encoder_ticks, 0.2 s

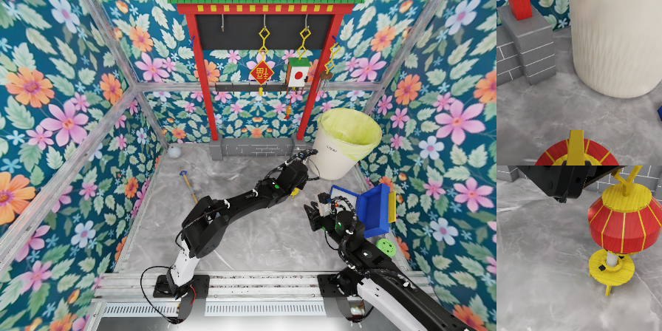R joints 26 34 16 -2 3 2, 256 -190 153, 85 36 -38, 39 -92 0, 31. L joints -54 119 98 -4 -18 -11, 397 -163 205, 74 -52 -42, -56 -83 4, 5. Camera -46 62 799, 62 0 -78, 0 -100 0
2346,2438,2224,2025,2082,2068,31,1428,3400,3159,2006,1849,1922,5

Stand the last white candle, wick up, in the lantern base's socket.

2347,2438,2224,2025,2082,2068,32,1427,3418,3178,1998,1837,1919,0
